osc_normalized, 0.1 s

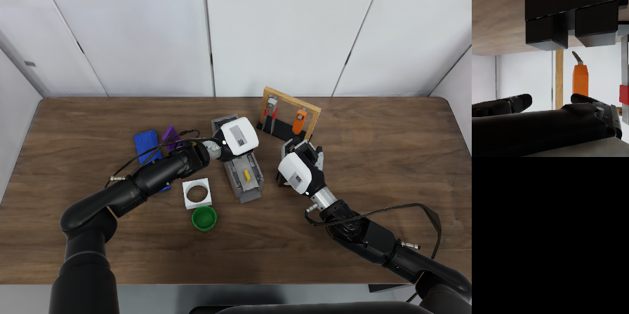R 477 -170 121, 81 -48 -33, 51 86 0, 49, tips -49 124 171, -45 189 168, -39 123 101, -55 122 97, -76 121 92. L 495 16 73, 26 7 -96, 28 -96 1, 9, tips 27 142 171, 25 167 171, 27 120 107, 46 120 106, 66 124 106. Camera 71 40 828, 47 -2 -88, -4 -100 0

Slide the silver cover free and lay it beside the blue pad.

[0.000, 0.000, 0.000, 0.000, 0.000, 0.000, -0.18, 0.000, 0.000, 0.000, 0.000, 0.000, 0.000, 0.000, 0.000, 0.000, 0.000, 0.000, 0.000, 0.000, 0.000, 0.000, -0.004, -0.004, 0.010, -0.003, -0.001, -0.001, 1.00, 0.000, 0.000, 0.000, 0.000, 0.000, 0.000, 0.000, 0.000, 0.000, 0.000, 0.000, 0.000, 0.000, 0.000, 0.000]
